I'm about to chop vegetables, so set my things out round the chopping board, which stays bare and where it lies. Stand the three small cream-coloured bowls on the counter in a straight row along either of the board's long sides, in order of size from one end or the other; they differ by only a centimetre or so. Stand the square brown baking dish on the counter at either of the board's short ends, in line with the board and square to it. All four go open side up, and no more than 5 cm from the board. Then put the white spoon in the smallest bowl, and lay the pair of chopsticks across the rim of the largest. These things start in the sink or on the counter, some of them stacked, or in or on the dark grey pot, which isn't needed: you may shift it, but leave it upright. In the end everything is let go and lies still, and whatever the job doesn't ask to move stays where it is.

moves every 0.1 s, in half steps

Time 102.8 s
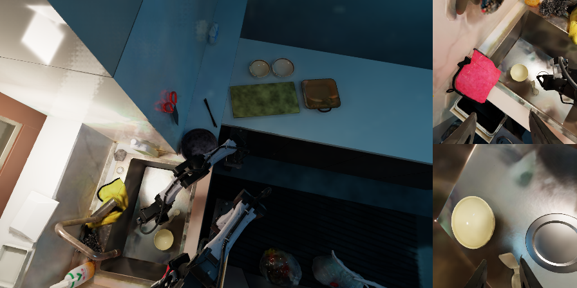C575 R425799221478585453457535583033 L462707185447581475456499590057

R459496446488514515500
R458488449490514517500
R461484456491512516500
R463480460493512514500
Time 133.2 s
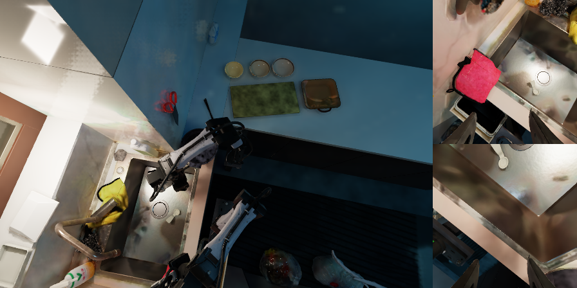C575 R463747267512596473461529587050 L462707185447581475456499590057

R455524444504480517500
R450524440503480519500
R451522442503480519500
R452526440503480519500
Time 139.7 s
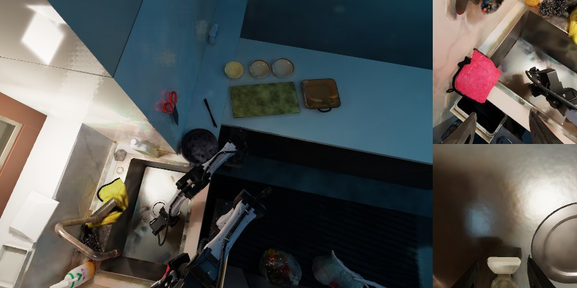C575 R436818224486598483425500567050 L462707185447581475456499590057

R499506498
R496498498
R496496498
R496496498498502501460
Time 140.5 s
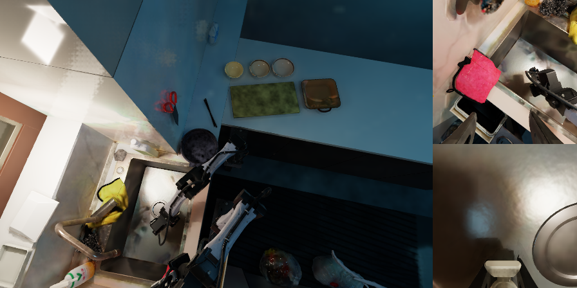C575 R435818224486598483425500567027 L462707185447581475456499590057

R499496498498502501474
R499478498
R501460502
R501430502
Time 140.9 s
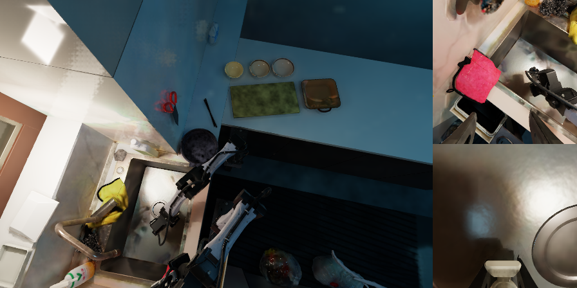C575 R435818224485597483425500567027 L462707185447581475456499590057

R500402500
R494372494
R489356488494500506490
R492366491494502506490
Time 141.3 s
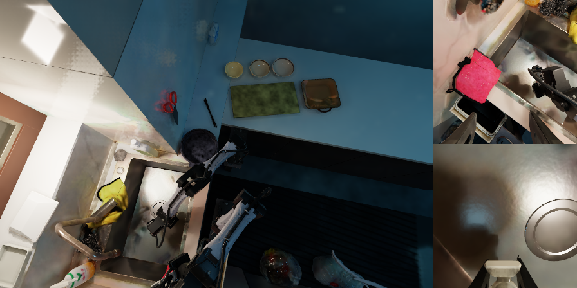C575 R435805224487598484425500567027 L462707185447581475456499590057

R495384496
R498418497
R498440497
R498452497
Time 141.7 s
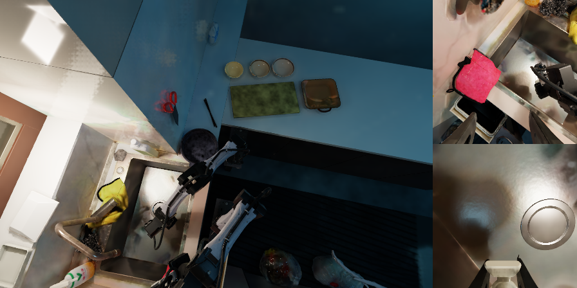C575 R435799224486598485425500567027 L462707185447581475456499590057

R497452495
R497452495
R497452495
R497454495
R497454495
R497452495
R497452495
R497452495
R497454495
R497452495
R497456495
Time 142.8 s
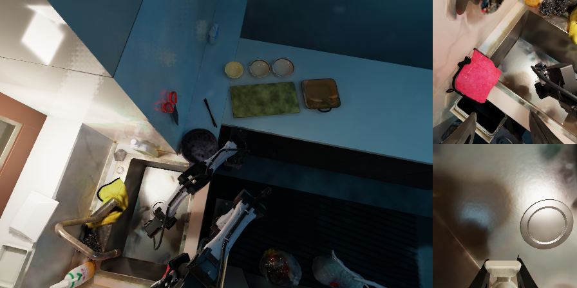C575 R435798224486598484425500567027 L462707185447581475456499590057

R498462497
R499466498
R499468498
R499468498
R499466498
R499468498
R499468498
R499468498
R501468497
R499468498
R499468498
R500444510
R499422520
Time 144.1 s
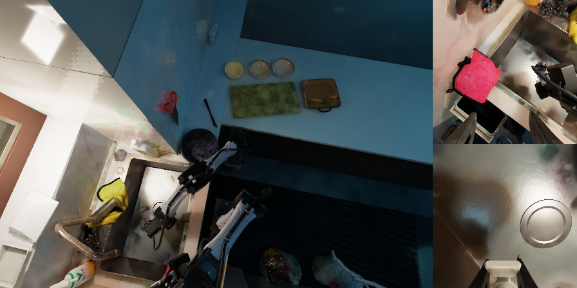C575 R436796224486598484425500567027 L462707185447581475456499590057

R499388537
R495370549494504502490
R495366561494504502490
R498372572494504502490
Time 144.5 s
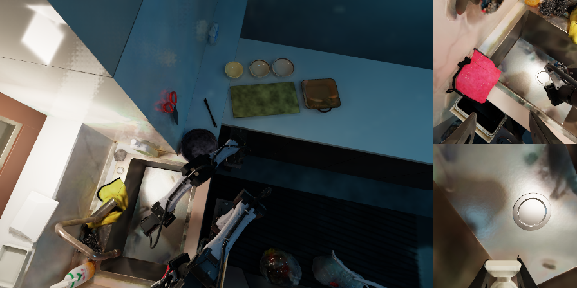C575 R436780229485597484426500568027 L462707185447581475456499590057

R507382578
R517388578496502498490
R523392576
R526394577494502499490
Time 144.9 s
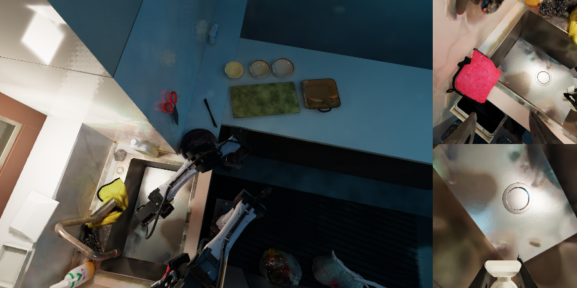C575 R437762240483597484428499570027 L462707185447581475456499590057

R531398581493502500490
R534402583493504500490
R539408587494504499490
R542414587494504499490
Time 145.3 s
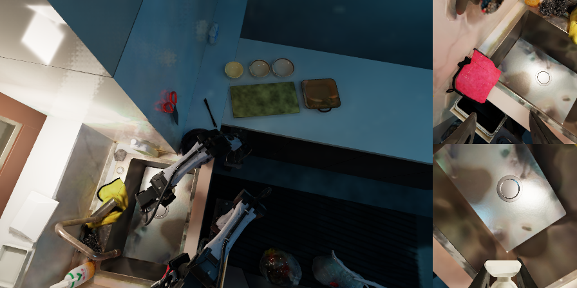C575 R441746252481597483431500572027 L462707185447581475456499590057

R548420588494504499490
R551426589494504499490
R556432590494504499490
R556438590494506499490
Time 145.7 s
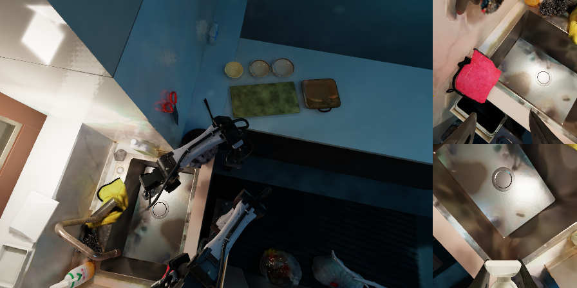C575 R448732266479596482434500575027 L462707185447581475456499590057

R557450584493506497490
R555460578493506497490
R548474564495504496490
R550480563496504498490
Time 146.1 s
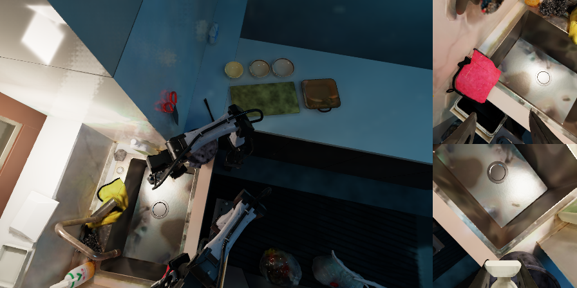C575 R455723280477595482438500579027 L462707185447581475456499590057

R554482565496506498490
R553484561495506496490
R555482560494506499490
R559488562495508496490
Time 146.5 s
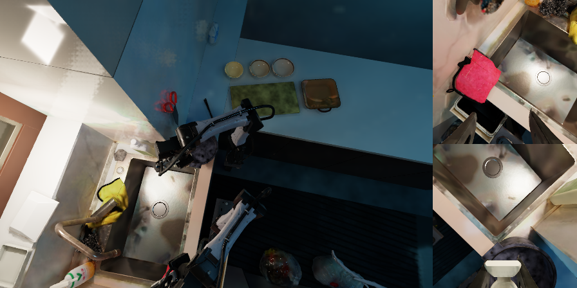C575 R461719289474595482442500582027 L462707185447581475456499590057

R557494556497508495490
R557494556496510498490
R561498558496512498490
R558500553495512496490
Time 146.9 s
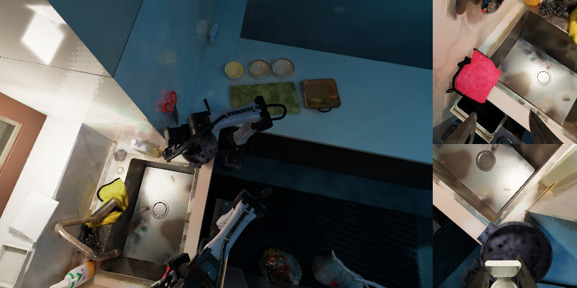C575 R470716299472595484449500586027 L462707185447581475456499590057

R559500552494514499490
R561506555496516498490
R559508547495514496490
R554508548496520498490
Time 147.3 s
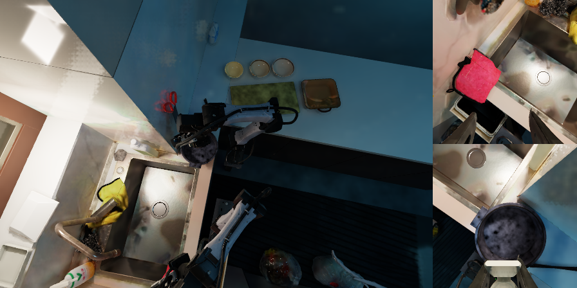C575 R479713310468594487460499592027 L462707185447581475456499590057

R556514551496524498490
R557518556496530498490
R551516555496532498490
R543518549496532498490
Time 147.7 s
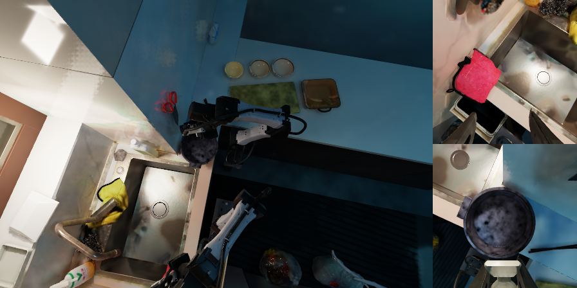C575 R486713320463593494478498598027 L462707185447581475456499590057

R536520546495532496490
R532522544495532496490
R528520544495532496490
R525520544495534496490
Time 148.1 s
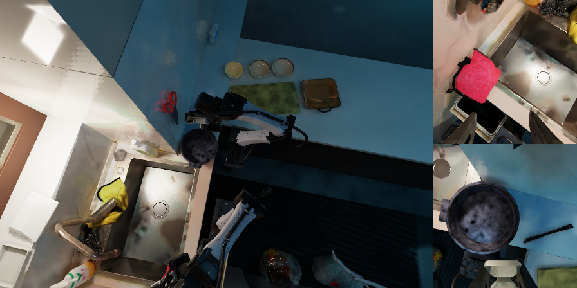C575 R490714329462592502500497600027 L462707185447581475456499590057

R523518545495534496490
R520518547495534496490
R516516549496534498490
R511516555494534499490
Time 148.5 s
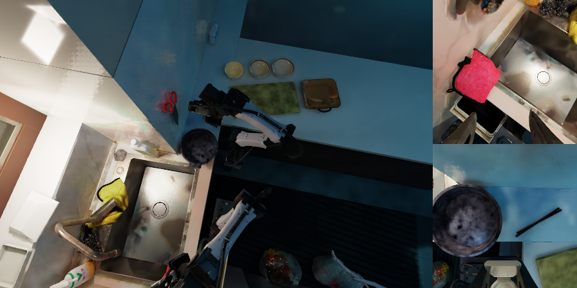C575 R493714338463592511522497597027 L462707185447581475456499590057

R505516562494534499490
R499516570496532501490
R493516575494532499490
R494514555494522499490
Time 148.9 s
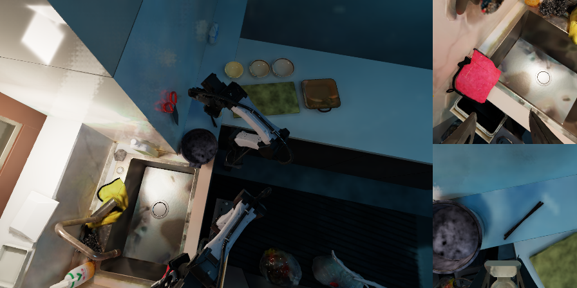C575 R493715350466592519542497591027 L462707185447581475456499590057

R495510557496520501490
R495506571498522504490
R496502573501524504490
R497502574501522504490
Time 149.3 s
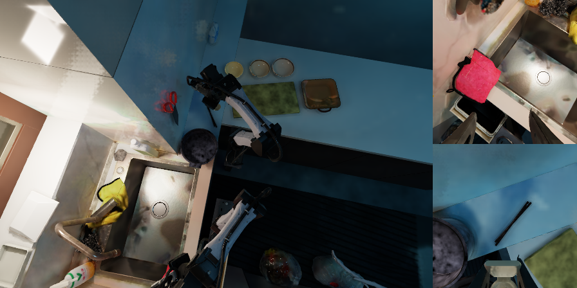C575 R493718361470593522554497584027 L462707185447581475456499590057

R499502578501522504490
R503504587501524504490
R503502558499516506490
R508504558499516506490
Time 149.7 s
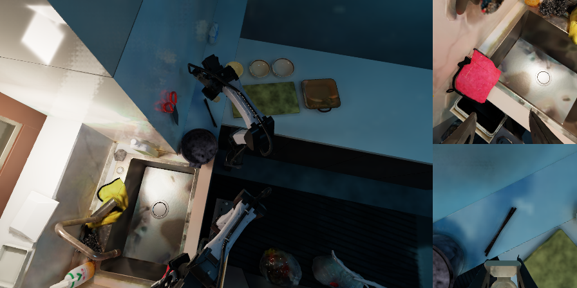C575 R493719373472593526564497577027 L462707185447581475456499590057

R510502568502518506490
R511506584502520506490
R508506562499514506490
R513508561499514506490
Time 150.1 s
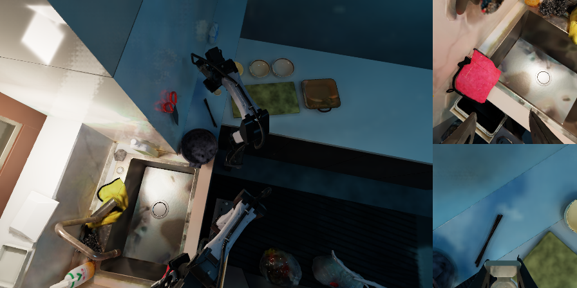C575 R495721384475592529571497570027 L462707185447581475456499590057

R517506571502516506490
R522510582502520506490
R516510559499514506490
R520510559499514506490
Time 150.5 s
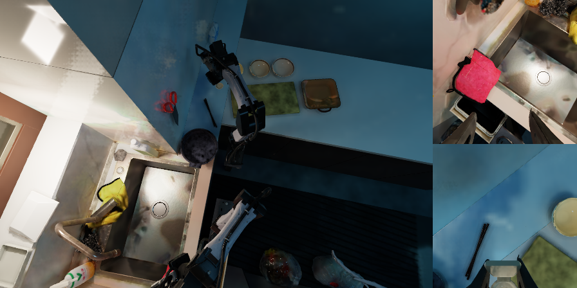C575 R499723394477592532577497563027 L462707185447581475456499590057

R526510567502516506490
R533514581503520508490
R523514559500514507490
R526516557500514507490
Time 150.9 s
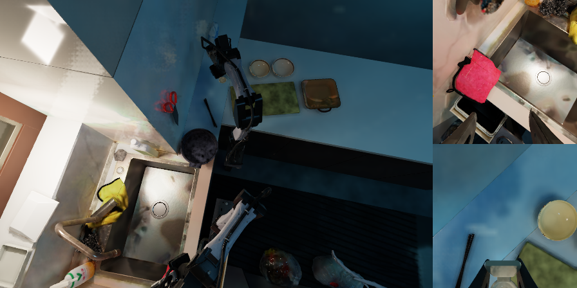C575 R503726404480591535583497556027 L462707185447581475456499590057

R529514565501516509490
R539520575501518509490
R528518556500514507490
R530520552500514507490
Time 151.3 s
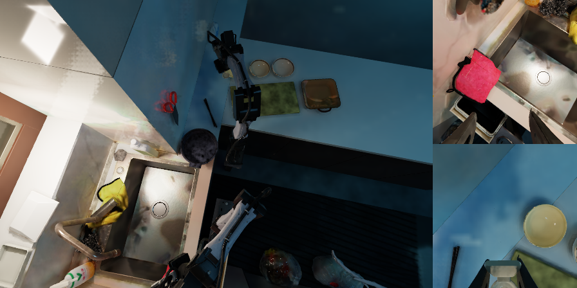C575 R509730415482591538587497549027 L462707185447581475456499590057

R536518560503516508490
R547524572503518508490
R536524553500514507490
R534528550498514508490
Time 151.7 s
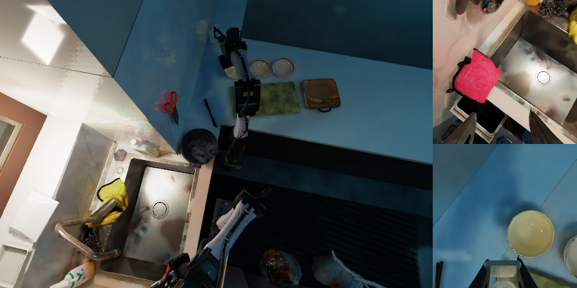C575 R515734424484590540591497542027 L462707185447581475456499590057

R537528555501514509490
R546534568503516508490
R537530547500512507490
R532540544500510507490
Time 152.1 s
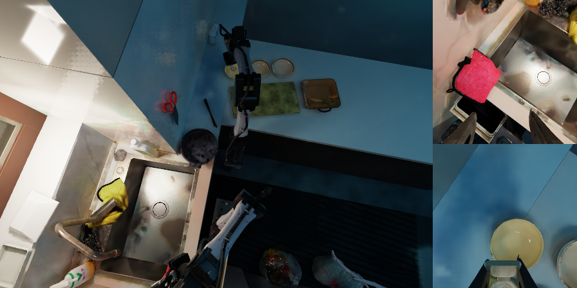C575 R521739432486590542593498536027 L462707185447581475456499590057

R531546546501510509490
R531550546500508507490
R524564528497506507490
R511562517499504506490
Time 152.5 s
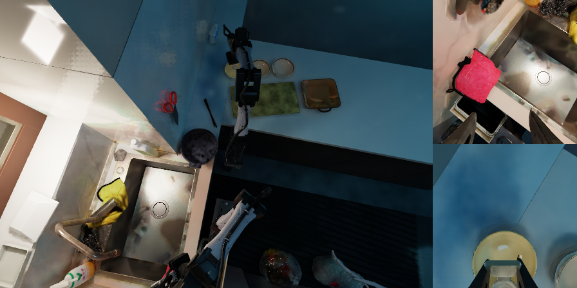C575 R525746440487588545595497532027 L462707185447581475456499590057

R505552504497502507490
R505566487490502507490
R504572485490502507490
R506564484490502507490
